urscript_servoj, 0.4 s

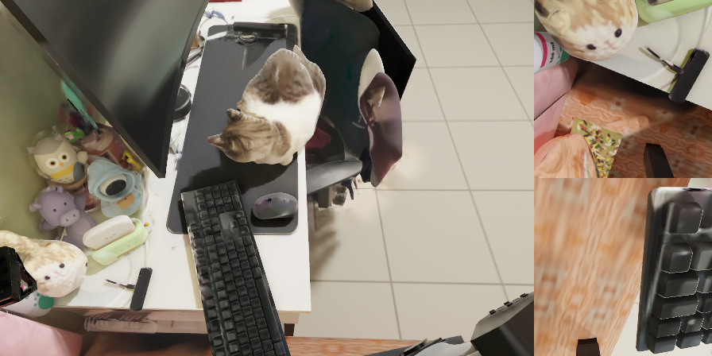R joints 105 90 56 -59 14 6, -23 20 73, 24 2 -97, 96 15 24, 2. L joints 34 75 79 -85 5 24, 200 351 228, 19 4 -98, 18 -98 0, 36. Camera 13 -4 695, 54 -5 -84, -17 -98 -5
servoj([1.8257, 1.5709, 0.9857, -1.0289, 0.2455, 0.0989]) # right
rq_move(249) # right
servoj([0.6003, 1.3024, 1.3852, -1.4749, 0.0807, 0.4104]) # left
rq_move(158) # left

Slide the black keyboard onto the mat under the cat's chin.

servoj([1.7617, 1.6913, 0.9084, -0.8183, 0.2413, 0.0649]) # right
rq_move(248) # right
rq_move(157) # left
